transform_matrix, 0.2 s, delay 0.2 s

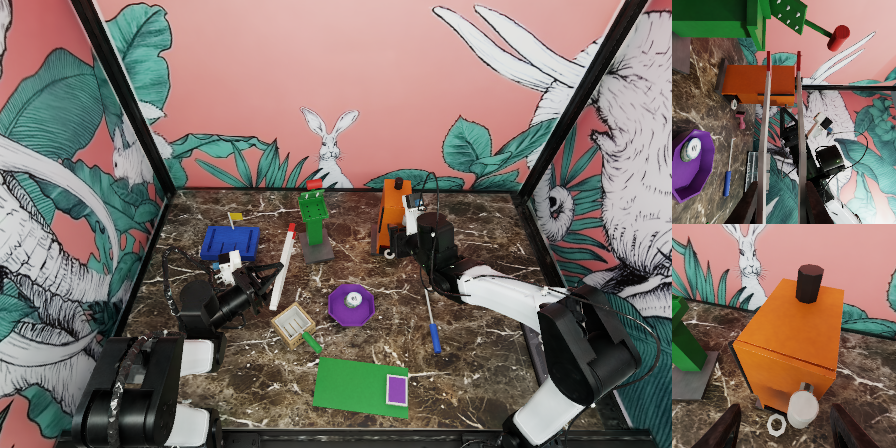R 454 -110 184, 89 21 -40, 24 -97 2, 64. L 315 179 188, 65 -76 -1, 1 0 100, 31. Camera -129 65 887, 64 -1 -77, 0 -100 2
right matrix: 0.387 0.242 0.890 0.454 0.114 -0.970 0.215 -0.110 0.915 0.019 -0.403 0.184; gripper: 0.064
left matrix: 0.757 0.013 0.653 0.315 0.654 0.003 -0.757 0.179 -0.012 1.000 -0.006 0.188; gripper: 0.031

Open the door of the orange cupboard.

right matrix: 0.364 0.253 0.896 0.456 0.096 -0.967 0.234 -0.104 0.926 0.001 -0.377 0.195; gripper: 0.065
left matrix: 0.757 0.013 0.653 0.315 0.653 0.003 -0.757 0.179 -0.012 1.000 -0.006 0.188; gripper: 0.030
